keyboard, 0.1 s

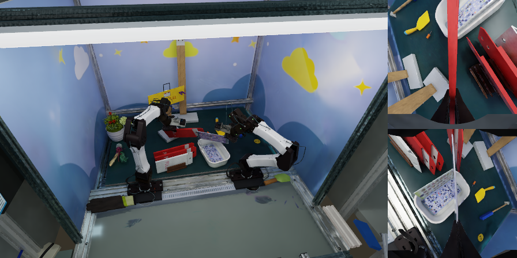R 190 841 982, -40 79 47, 31 -37 88, 1. L -121 869 1081, 42 87 26, -17 36 -92, 9. Camera 1051, 0 62 78, 100 0 0

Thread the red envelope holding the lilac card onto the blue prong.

R> a3 w3 x1 L> x9
